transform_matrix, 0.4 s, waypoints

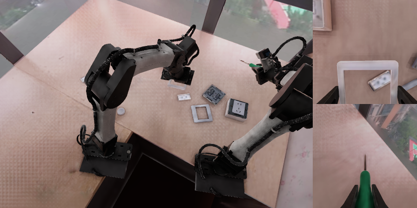R 461 -383 92, 78 31 -54, 53 -79 31, 21. L 345 -28 81, 25 -18 -95, -21 -97 13, 86. Camera -114 6 733, 44 7 -90, 15 -99 0
right matrix: 0.329 0.526 0.785 0.461 0.529 -0.791 0.308 -0.383 0.782 0.314 -0.538 0.092; gripper: 0.021
left matrix: 0.946 -0.208 0.249 0.345 -0.164 -0.969 -0.185 -0.028 0.279 0.134 -0.951 0.081; gripper: 0.086

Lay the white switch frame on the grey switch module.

right matrix: 0.241 0.442 0.864 0.484 0.349 -0.870 0.348 -0.388 0.906 0.218 -0.364 0.080; gripper: 0.000
left matrix: 0.896 -0.341 0.284 0.335 -0.296 -0.936 -0.188 -0.095 0.330 0.085 -0.940 0.089; gripper: 0.070
